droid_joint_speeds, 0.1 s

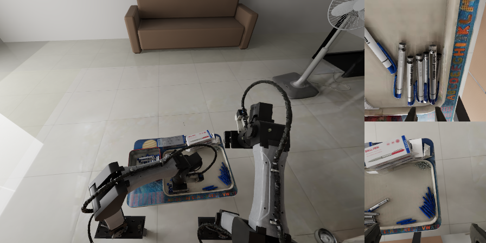R joints -13 77 98 -83 -6 -12, 275 -274 312, 48 0 -88, 1 -100 0, 93. L joints -57 102 73 -63 0 27, 169 -32 75, -2 2 -100, -99 -11 2, 21. Camera -53 -47 824, 64 0 -76, 1 -100 1

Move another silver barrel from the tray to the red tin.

[0.00, 0.00, 0.00, 0.00, 0.00, 0.00, 0.00, -0.01, 0.04, -0.09, 0.15, 0.01, 0.00, 0.83]
